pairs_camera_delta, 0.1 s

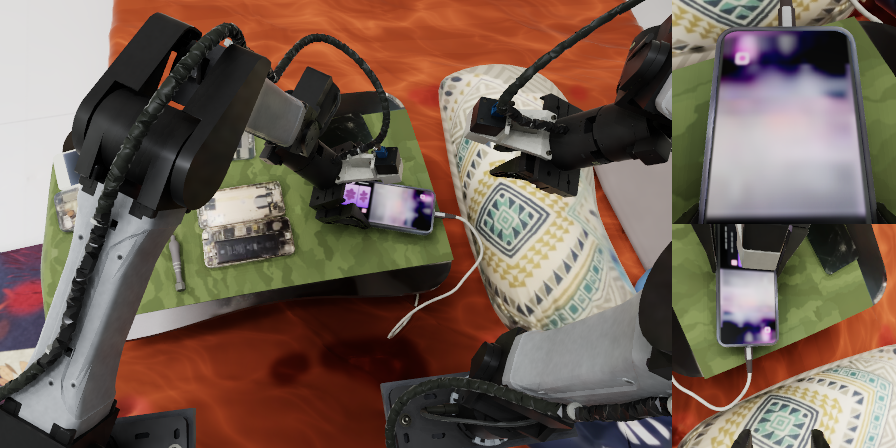R 208 -80 592, -45 6 89, 21 -96 17, 30. L 49 -36 754, 66 44 61, -18 88 -44, 80. Camera 689, 7 -43 -90

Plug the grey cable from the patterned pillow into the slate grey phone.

R: position x=+21 y=+26 z=+5 rotation rx=-7.5 ry=+5.0 rz=-0.7 grip=-1 | L: position x=-25 y=+2 z=+15 rotation rx=-0.5 ry=-5.7 rz=-0.6 grip=-41
